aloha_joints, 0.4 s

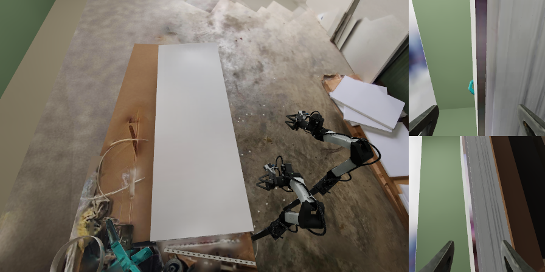R joints -8 88 52 23 -26 83, 471 -224 245, 93 31 -21, -19 -8 -98, 56. L joints -37 76 45 -56 -85 3, 261 246 224, 60 80 -8, -6 -6 -100, 93. Camera 127 753 1402, 42 -31 -85, -59 -81 0
[-0.642, 1.321, 0.779, -0.981, -1.489, 0.057, 0.99, -0.144, 1.545, 0.909, 0.405, -0.457, 1.454, 0.59]

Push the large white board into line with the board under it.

[-0.697, 1.269, 0.772, -1.017, -1.471, 0.085, 1.00, -0.144, 1.545, 0.909, 0.405, -0.457, 1.454, 0.60]
